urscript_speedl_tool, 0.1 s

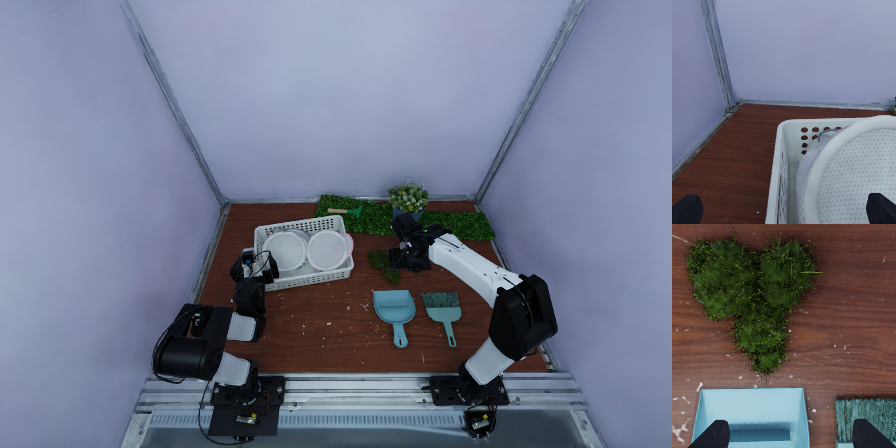R 203 754 465, 4 95 32, 100 -5 1, 71. L -286 740 491, -21 6 98, 98 5 21, 93. Camera 881, -2 76 65, 100 3 0

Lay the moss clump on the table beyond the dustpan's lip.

speedl(in_tool([-0.001, -0.003, 0.000, 0.00, 0.00, 0.00]), a=5) # right
rq_move(58) # right
speedl(in_tool([0.000, 0.000, 0.000, 0.00, 0.00, 0.00]), a=5) # left
rq_move(0) # left
